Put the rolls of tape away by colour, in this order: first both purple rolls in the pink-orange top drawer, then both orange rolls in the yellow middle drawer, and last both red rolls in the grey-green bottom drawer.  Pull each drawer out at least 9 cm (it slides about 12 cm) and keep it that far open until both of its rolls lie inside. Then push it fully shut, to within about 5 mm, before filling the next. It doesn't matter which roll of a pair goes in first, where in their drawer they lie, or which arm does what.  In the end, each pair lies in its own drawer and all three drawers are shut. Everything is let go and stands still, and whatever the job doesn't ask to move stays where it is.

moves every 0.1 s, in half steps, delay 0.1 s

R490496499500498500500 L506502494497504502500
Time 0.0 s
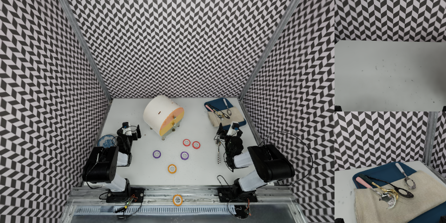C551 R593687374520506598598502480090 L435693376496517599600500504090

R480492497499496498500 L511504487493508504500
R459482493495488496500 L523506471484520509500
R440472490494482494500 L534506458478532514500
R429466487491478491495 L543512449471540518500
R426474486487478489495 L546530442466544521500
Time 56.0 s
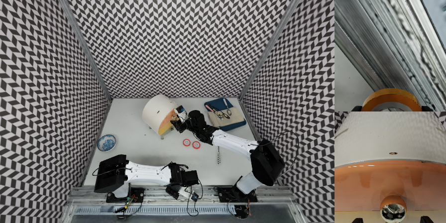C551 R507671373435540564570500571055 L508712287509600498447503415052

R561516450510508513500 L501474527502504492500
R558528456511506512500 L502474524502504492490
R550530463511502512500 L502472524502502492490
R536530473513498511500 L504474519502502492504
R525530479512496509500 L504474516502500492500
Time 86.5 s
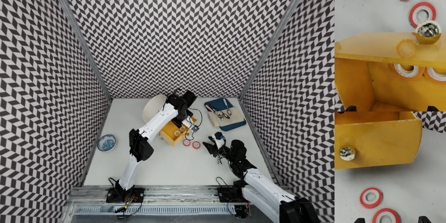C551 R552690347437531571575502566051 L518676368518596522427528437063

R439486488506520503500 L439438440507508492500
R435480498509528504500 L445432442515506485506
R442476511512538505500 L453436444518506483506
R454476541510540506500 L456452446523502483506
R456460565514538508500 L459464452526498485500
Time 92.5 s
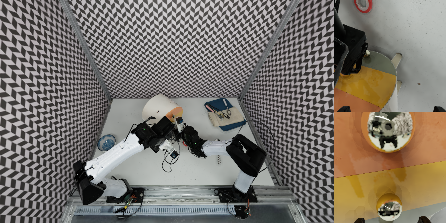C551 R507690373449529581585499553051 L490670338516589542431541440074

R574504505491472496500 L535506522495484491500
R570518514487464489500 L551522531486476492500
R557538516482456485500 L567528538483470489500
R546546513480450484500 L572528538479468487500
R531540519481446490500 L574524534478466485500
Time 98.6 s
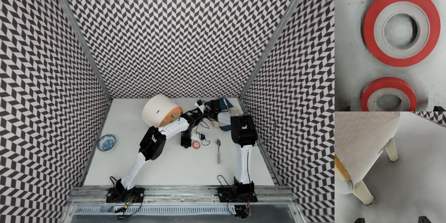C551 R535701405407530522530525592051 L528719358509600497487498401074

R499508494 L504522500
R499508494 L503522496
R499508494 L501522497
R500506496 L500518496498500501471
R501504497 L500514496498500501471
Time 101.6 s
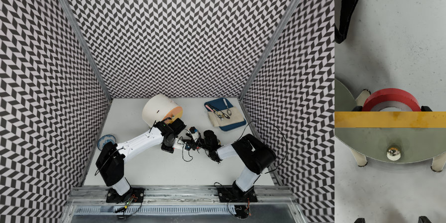C551 R522705361425535556561505579051 L501692339513597520468523408051

R477462515520524512500 L486468496516508496500
R483470528517526511500 L487468498516506496500
R485474527515522510500 L490472499514506497500
R482464529515518510500 L490472499512504498500
R484454537516516512500 L493472499512504498500
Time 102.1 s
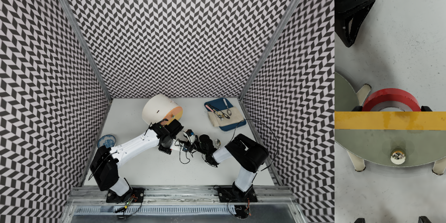C551 R518707360428534561565501576051 L498689338514596522467526409051

R481452536515514515500 L490474499511504499500
R481456531514510513500 L489476497511504499500
R480460530511510512500 L489476497509502500500
R478458531511508512500 L488478495509502500500
R481460527511508512500 L490478499509502500500
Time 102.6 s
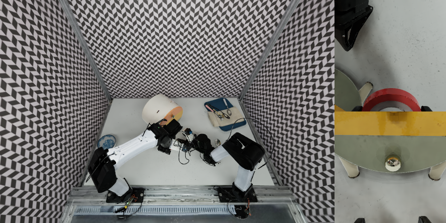C551 R516707364430532564567500574051 L498688337515596524466527410051

R485462522510508510500 L490480499509502500500
R487464518509508511500 L490482499509502500500
R486462517510508510500 L490482499507502501500
R488462516509508511500 L493482499507502501500
R490462515509508511500 L493482499509502500500
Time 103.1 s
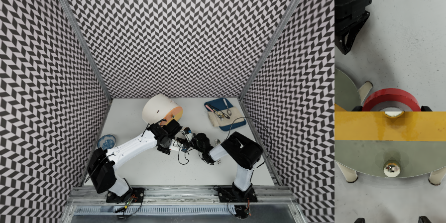C551 R515707365430532564567500574051 L497688337515596524466528410051

R491462517509508511500 L494482501509502500500
R491462517510508510500 L494480501509502500500
R491462517510508510500 L494480501509502500500
R491462517510508510500 L494482501509502500500
R491462517510508510500 L494480501509502500500
R490462515510508510500 L494480501509502500500
R492464514509506511500 L494480501509502500500
R496472509507504508500 L494480501509502500500
R498478508504504507500 L494480501509502500500
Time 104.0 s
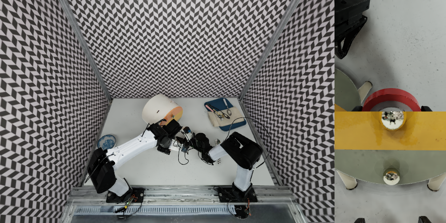C551 R514705366431529566569500573051 L497687337515596524466528410051

R499480507506504506500 L496484500507502501500
R499480507506504506500 L497490499
R497480506505502504500
R498484505503502505500
R498484505
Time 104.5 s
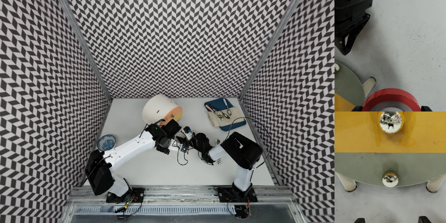C551 R514704366431528566569500572051 L496685337515595527465531411051

R498484505
R498484505
R498484505
R498484505
R497484504
R497486504
R499488503
R499488503
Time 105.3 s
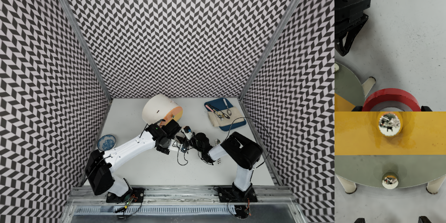C551 R514704366431528567570501572051 L496685337515595527465531411051

R499490503
R499490503
R491492509
R485494518
R466498533503502501500
R453510542499504498500
R452518541
R458526535495504496500
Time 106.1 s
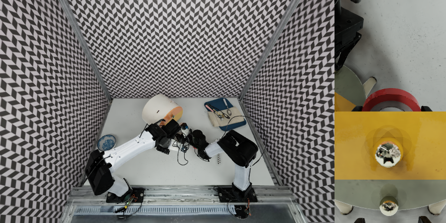C551 R506700374430522568570500571051 L497685337515595527465531411051

R473532526494504494500
R481534520493504492500
R488528511494502494500
R490524508494502494500
R494522501494500494460
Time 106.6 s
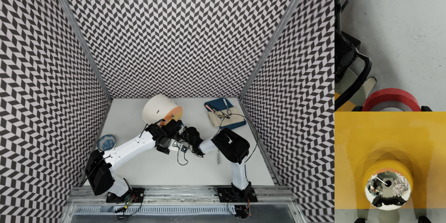C551 R502702378431523569571500570051 L497685337515595527465531411051

R497522499494500494460
R499520498495500496477
R501524497494500494495
R503526496493500495500
R503528496492500493500
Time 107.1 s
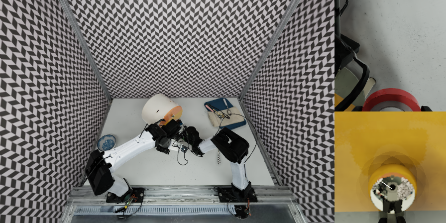C551 R502701379431522569571500570010 L497685337515595527465531411051

R503528496492500493500
R503528496492500493500
R511528487492500493500
R521528477492500493500
R542530456492500493500
R561530436492500493500
R572532428492500493500
R574530427492500493500
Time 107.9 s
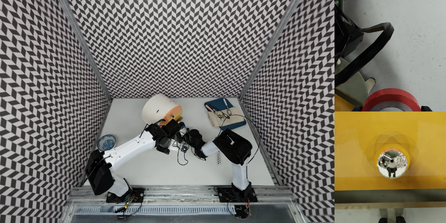C551 R507701373432521570572500570010 L497685337515595527465531411051

R573530425492498493500
R572530423491498491500
R560506439
R546476456506498506500
R533468473509498509500
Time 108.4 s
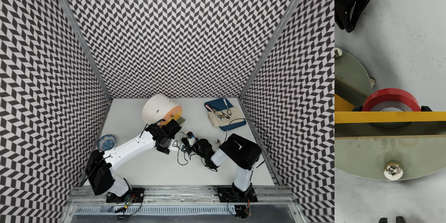C551 R520709359434531568572500570010 L497685337515595527465531411051

R526472476508498507500
R518476483507498505500
R514476488507496505500
R510478492507498505500
R506482494506498503500
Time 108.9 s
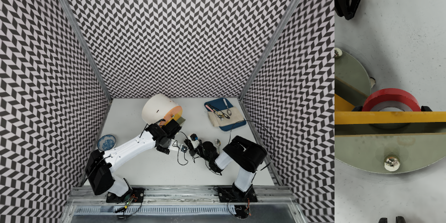C551 R524708355433529569572501570010 L497685337515595527465531411051

R504482495506498503540
R504484495506498503540
R504484495506498503523
R504484495506498503500
R505486493
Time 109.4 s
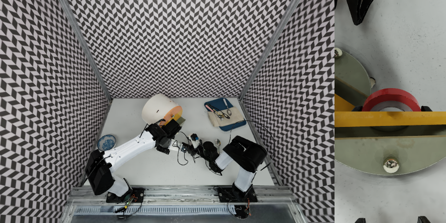C551 R524707356433528569572501570051 L497685337515595527465531411051

R505488493
R505490493
R506490494
R515488485
R523488476
R541486466501490497500 L506500510
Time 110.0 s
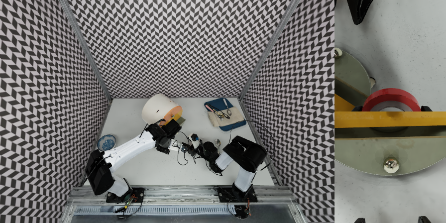C551 R525707354433529569572501570051 L497685337515595527465531411051

R550478466502484495500 L512502521
R566482479498472488500 L524496539495512507500
R570500486492458477500 L533490550493522516500
R568522490483450470509 L539486563489530522500
R553532484479444470509 L533492559487534526500
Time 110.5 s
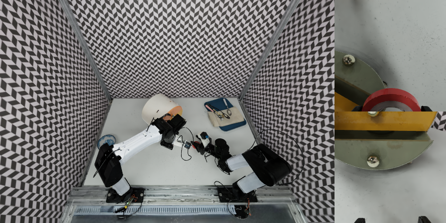C551 R539701356431530566568497573053 L503684345513596526459529414051

R536536473478444473510 L524504555484536532500
R531536465478448478506 L514514554484536537500
R524530461481454483509 L503526546485534538500
R522522465483460486506 L492532539486530537500
R512520464486468492500 L479526516487522530500
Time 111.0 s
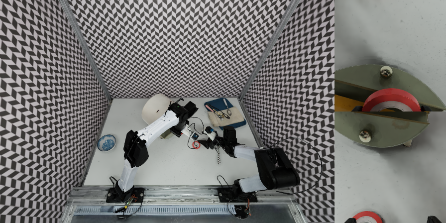C551 R550703360424546546549494587070 L514684361502598520436517425051

R510520465485472494500 L475526512488518527500
R511518466486476496500 L475526509489516525500
R510512476490482499500 L477524508493512520500
R509506479493484499500 L477532504493508516500
R506506478493484499500 L476532497492504514500
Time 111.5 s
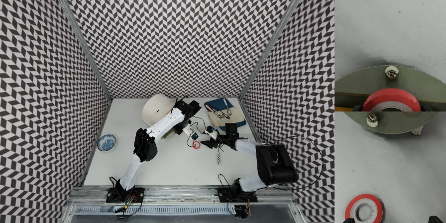C551 R553705359423552537541495591070 L515687364495598518428509431051

R505502481494486501500 L477532497492500511500
R504502482495488503500 L479534500493500508500
R502502478493488504500 L481538499493498508500
R500500479493490504500 L483534503497498506500
R499498482494490506500 L487530505
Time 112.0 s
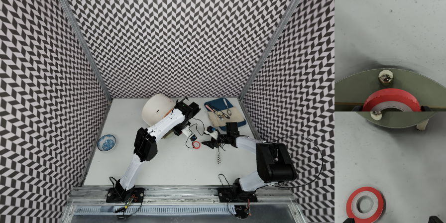C551 R554706359423555532536496593070 L513692364492598516427505432051

R500498484496492505500 L489530504
R500498484497492506500 L489520504
R498498485497494506500 L488514502
R497496486495494507500 L487510501
R497496486495494507500 L484508500
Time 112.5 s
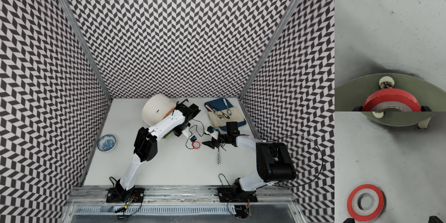C551 R555706359423555531535496594070 L514694365492598516427505432051

R497496486495494507500 L483508498
R497496486497494506500 L483508498
R497496486497494506500 L483506498
R497496486497494506500 L483506498
R497496486497494506500 L483506498
R497496486497496506500 L483506498
R497496486497496506500 L483506498
R497496486497496506500 L483506498
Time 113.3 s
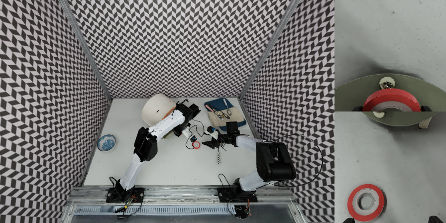C551 R555706358423555531535496594070 L513695364491598516427505432051

R497496486497496506500 L486504499
R497496486497496506500 L491498500
R497496486497496506500 L495496498
R497496486497496506500 L495496498
R498498488496496505500 L495496498
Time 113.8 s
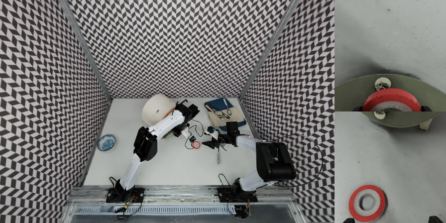C551 R555705358421554530534497594070 L512696365490598515428503431051

R499500489 L495496498
R498500492 L495496498
R500500496 L496494497
L497494499
L497494499
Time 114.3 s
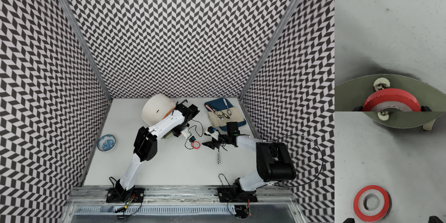C551 R554705357421554529533499594070 L512696365490598515428503431051

L497494499
L497494499
L497494499
L497494499
L497494499
L497494499
L499494498
